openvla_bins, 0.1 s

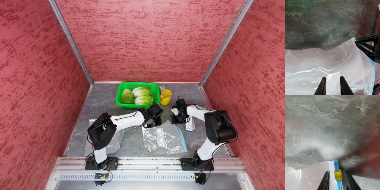R 254 225 927, -22 57 79, 97 2 26, 25. L 111 210 840, 43 40 81, 90 -27 -34, 23. Camera 882, 1 -63 -78

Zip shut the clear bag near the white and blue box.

128 127 128 128 128 127 57 128 128 128 128 128 128 57
